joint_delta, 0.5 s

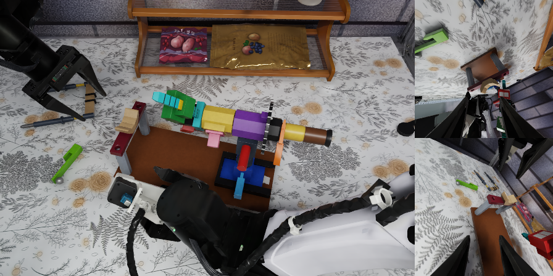R joints 68 103 42 34 26 -25, 240 85 86, 72 56 -41, 69 -47 56, 50. L joints -2 116 105 -83 33 -48, 371 203 151, -8 -54 -84, 75 -59 31, 56. Camera -30 4 590, 59 -2 -81, -2 -100 1

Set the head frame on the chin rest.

R500500500500500500499 L478421359735334604499
